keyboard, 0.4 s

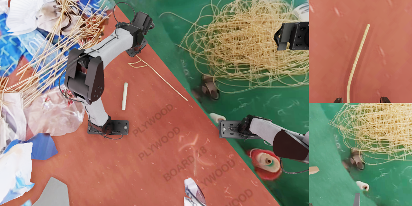R 351 525 271, 0 87 49, 100 0 0, 92. L -188 802 396, -24 93 29, 75 -1 67, 35. Camera 844, -11 98 15, 99 11 0

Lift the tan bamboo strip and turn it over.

L> d1 f8 x1
